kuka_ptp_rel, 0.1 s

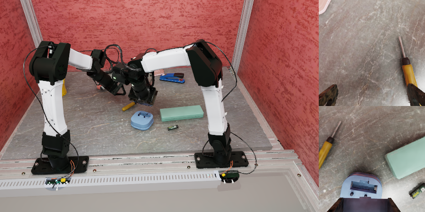R joints 61 107 86 -63 28 80, 244 -20 114, 45 -14 -88, -34 -94 -2, 55. L joints -16 105 68 -20 22 30, 412 116 73, 37 -51 -78, -79 -61 2, 88. Camera -600 -36 732, 79 -4 -61, -5 -100 0

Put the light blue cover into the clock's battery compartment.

R: PTP_REL {A1 0.11, A2 1.05, A3 -0.99, A4 2.84, A5 -0.15, A6 -0.46}
R: GRIP(52.0)
L: PTP_REL {A1 0.08, A2 0.00, A3 0.06, A4 -0.15, A5 0.04, A6 0.01}
L: GRIP(89.7)
